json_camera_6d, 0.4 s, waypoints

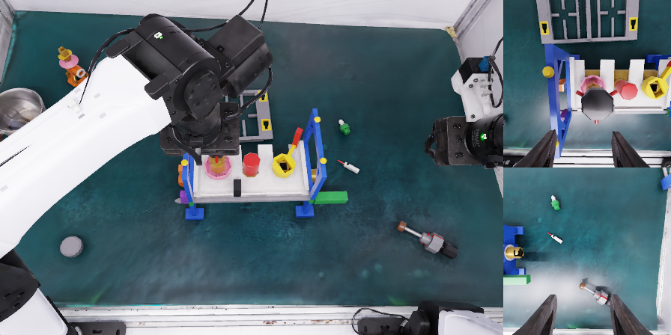R 309 -33 590, -5 4 100, 100 1 5, 54. L -72 -38 578, -4 19 98, 100 0 4, 50. Camera 724, 5 -44 -90
{"right": {"position": [0.309, -0.033, 0.590], "rotation": [0.007, -0.999, 0.039, 0.999, 0.009, 0.049], "gripper": 0.054}, "left": {"position": [-0.072, -0.038, 0.578], "rotation": [-0.010, -0.981, 0.193, 0.999, -0.002, 0.043], "gripper": 0.050}}

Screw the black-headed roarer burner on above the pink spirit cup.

{"right": {"position": [0.309, -0.034, 0.590], "rotation": [0.007, -0.999, 0.039, 0.999, 0.009, 0.049], "gripper": 0.054}, "left": {"position": [-0.058, -0.038, 0.600], "rotation": [-0.042, -0.980, 0.193, 0.997, -0.028, 0.072], "gripper": 0.051}}
